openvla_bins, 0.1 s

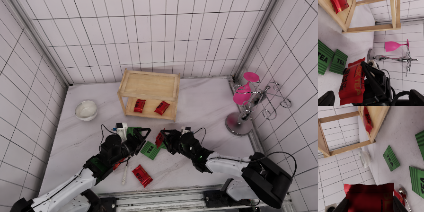R 22 145 887, -69 -31 65, 13 83 54, 49. L -60 135 809, 70 -36 61, 30 -63 -72, 91. Camera 948, -1 -56 -83

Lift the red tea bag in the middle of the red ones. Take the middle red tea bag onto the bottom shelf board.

128 128 130 127 127 129 99 128 129 125 126 130 126 255
